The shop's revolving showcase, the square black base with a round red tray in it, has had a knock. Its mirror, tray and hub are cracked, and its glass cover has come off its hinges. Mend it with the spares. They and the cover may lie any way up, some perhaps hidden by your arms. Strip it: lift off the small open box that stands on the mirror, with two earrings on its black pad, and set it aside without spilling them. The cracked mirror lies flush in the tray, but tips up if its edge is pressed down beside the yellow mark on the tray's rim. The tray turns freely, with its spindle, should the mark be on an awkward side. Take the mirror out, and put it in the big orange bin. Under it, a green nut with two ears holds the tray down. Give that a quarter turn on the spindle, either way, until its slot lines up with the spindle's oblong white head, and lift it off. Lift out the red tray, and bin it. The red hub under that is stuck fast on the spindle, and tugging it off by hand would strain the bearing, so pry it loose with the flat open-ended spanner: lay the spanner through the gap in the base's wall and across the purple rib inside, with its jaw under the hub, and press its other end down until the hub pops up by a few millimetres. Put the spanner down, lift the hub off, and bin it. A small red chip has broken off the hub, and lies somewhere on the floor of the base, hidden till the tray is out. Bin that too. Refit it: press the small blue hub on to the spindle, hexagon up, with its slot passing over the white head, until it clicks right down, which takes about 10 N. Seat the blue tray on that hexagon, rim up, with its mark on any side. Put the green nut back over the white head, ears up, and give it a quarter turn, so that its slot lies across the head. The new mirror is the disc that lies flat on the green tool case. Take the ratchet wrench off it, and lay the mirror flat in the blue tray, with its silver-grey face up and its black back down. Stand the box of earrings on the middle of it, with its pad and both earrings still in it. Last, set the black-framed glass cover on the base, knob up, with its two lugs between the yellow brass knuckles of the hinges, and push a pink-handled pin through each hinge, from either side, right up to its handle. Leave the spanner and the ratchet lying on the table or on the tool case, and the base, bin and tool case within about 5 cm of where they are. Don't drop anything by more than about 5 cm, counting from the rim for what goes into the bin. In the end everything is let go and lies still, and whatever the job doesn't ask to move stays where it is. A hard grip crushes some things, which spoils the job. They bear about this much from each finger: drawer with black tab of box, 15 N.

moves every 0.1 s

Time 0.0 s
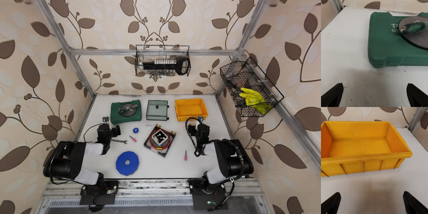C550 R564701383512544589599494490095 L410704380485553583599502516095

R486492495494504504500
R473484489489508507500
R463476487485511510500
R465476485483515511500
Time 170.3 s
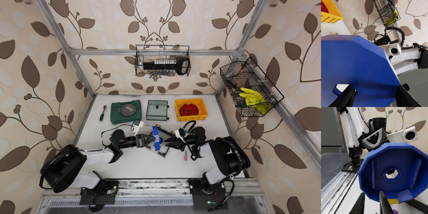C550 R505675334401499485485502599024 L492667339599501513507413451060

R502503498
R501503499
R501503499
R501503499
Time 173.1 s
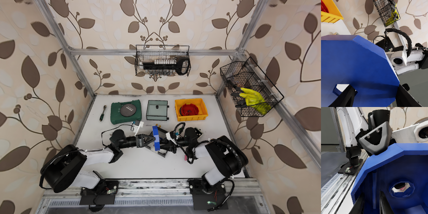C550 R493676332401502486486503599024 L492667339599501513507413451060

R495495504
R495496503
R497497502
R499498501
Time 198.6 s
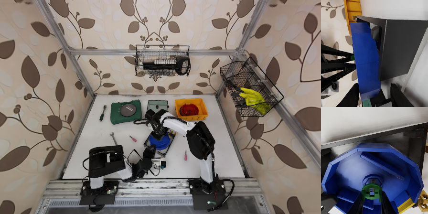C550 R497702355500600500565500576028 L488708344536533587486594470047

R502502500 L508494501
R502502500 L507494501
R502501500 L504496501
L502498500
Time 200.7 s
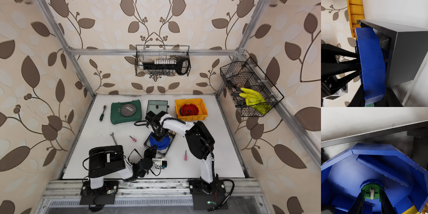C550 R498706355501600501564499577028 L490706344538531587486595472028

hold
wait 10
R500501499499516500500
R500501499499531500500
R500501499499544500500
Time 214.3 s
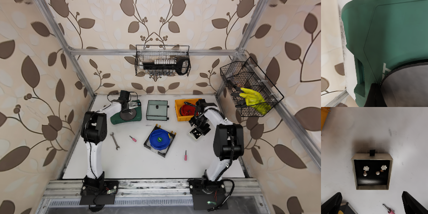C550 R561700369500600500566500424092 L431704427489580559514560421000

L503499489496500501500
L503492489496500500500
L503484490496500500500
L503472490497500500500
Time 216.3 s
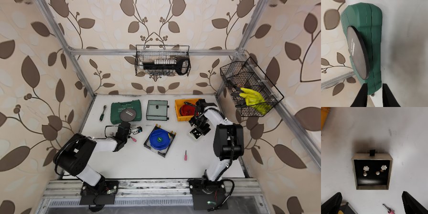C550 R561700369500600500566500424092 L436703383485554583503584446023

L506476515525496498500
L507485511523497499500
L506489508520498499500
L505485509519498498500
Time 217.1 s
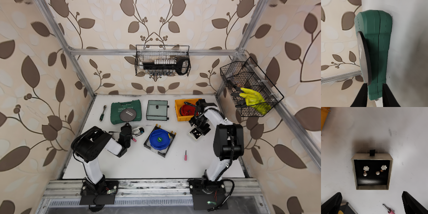C550 R561700369500600500566500424092 L438704386484534593503594466023

L499489512508498498500
L500489512507498499500
L501487511507498499500
L501484511507498498500
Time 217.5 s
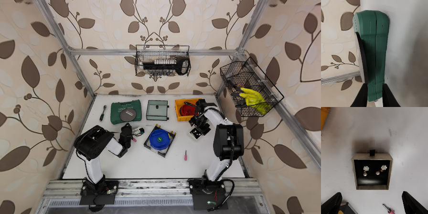C550 R561700369500600500566500424092 L438705386484534593502594466023

L501483511507498498500
L501484510507498498500
L501484510507498498500
L500486508506498498500
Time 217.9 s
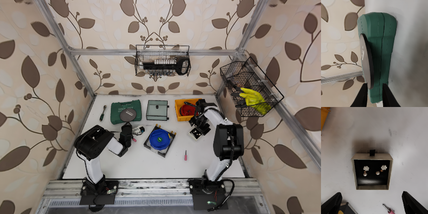C550 R561700369500600500566500424092 L439703388484531594503595469023

L499492505504499499500
L498497502
hold
hold
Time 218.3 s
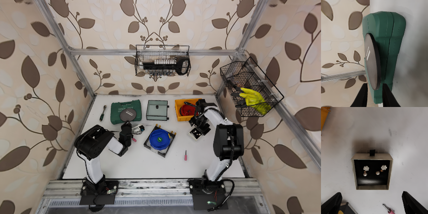C550 R561700369500600500566500424092 L439701389483528595504596472023

hold
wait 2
L499503505
L498505509
L499505511
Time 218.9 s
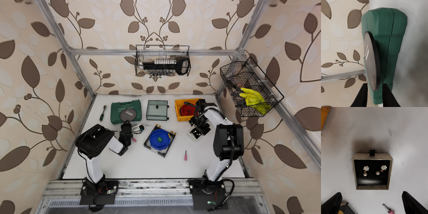C550 R561700369500600500566500424092 L437702390482528594504596472023

L501504510
L503502509
L503501510
L502501510
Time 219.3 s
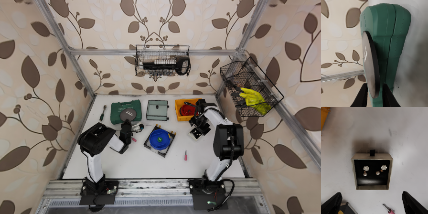C550 R561700369500600500566500424092 L437703393481528594504596472023

L502501509
L503502507
L503502504
L504501503
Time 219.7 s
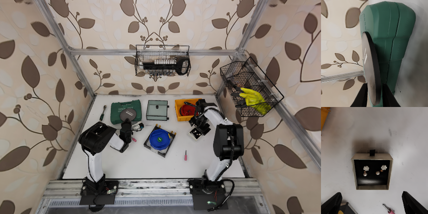C550 R561700369500600500566500424092 L436704395481528594504596472023

L503500502
L503499501
L503500501
L503500501
L503500501
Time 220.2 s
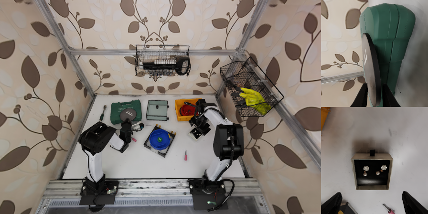C550 R561700369500600500566500424092 L437704395482528594504596472023

hold
hold
hold
hold
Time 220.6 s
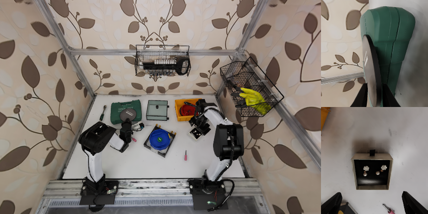C550 R561700369500600500566500424092 L437704395483528594504596472023

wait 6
L499500500500499500491
L500500500500499500491
L500500500500500500486
L500500499500500500489
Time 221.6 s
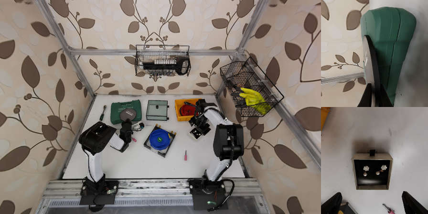C550 R561700369500600500566500424092 L437702396483526595505596474010

L500501499499500500491
L499509496496500502492
L498516494493501503494
L498516493493501503495
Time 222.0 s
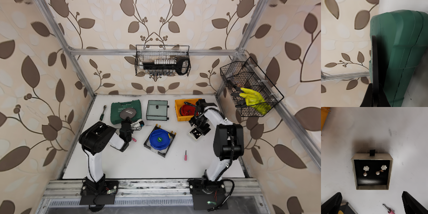C550 R561700369500600500566500424092 L438699397483522596507598479006

L498516493493500503495
L498504493493501503494
L498491493493500503494
L497472492493500503494
L498455491496500502494
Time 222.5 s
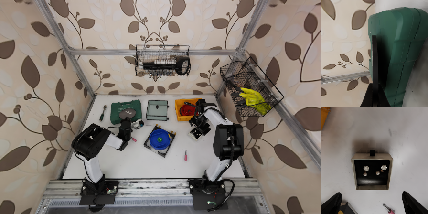C550 R561700369500600500566500424092 L437696395483529594503596471006

L498444489
L501434488503499498495
L513441487507507496495
L523450487510514495495
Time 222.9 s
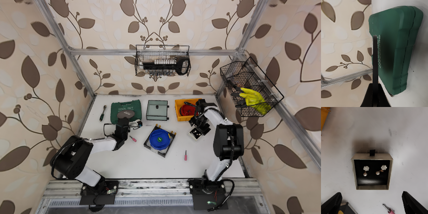C550 R561700369500600500566500424092 L437687388486537592499593462006

L530461487511520494495
L534468484510524494495
L537464485512526494495
L540456487514527492495
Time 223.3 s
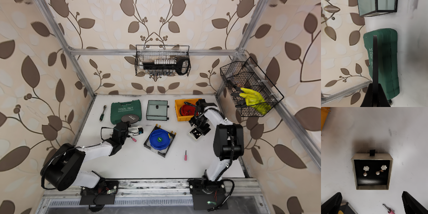C550 R561700369500600500566500424092 L443689381503543590492590458006

L541453487516528491495
L542454486515528491495
L542455484515529491495
L542454484515529491495
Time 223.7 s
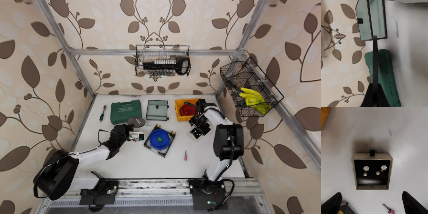C550 R561700369500600500566500424092 L454688374530544585483590459006

L542454483515529491495
L542454482515529491495
L542454481516530491495
L541455480515530491495
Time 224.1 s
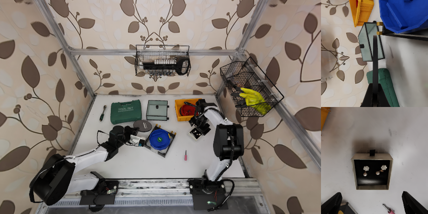C550 R561700369500600500566500424092 L464687367553544573476590463006

L541455479515530491495
L541455479515530491495
L533453488516523490495
L531451491517521490495
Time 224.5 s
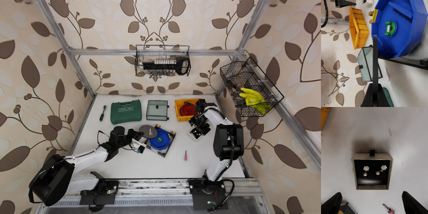C550 R561700369500600500566500424092 L471689358569545556469589466006

L531449494518519489495
L531448495518519489495
L526450500517515489495
L523453502517513490495
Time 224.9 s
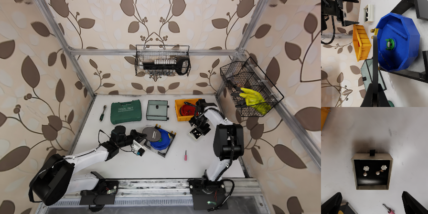C550 R561700369500600500566500424092 L477687354578543546467590471006

L522455502516512490495
L522456502516511490495
L521455503516511490495
L521456504516510490495
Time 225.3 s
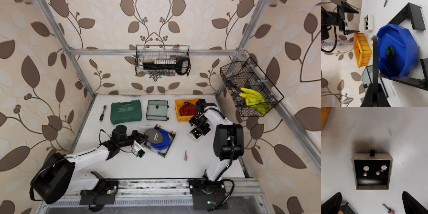C550 R561700369500600500566500424092 L479686351581543539465590473006

L520456504516510490495
L520457504516510490495
L518457506516508490495
L516457508516506490495
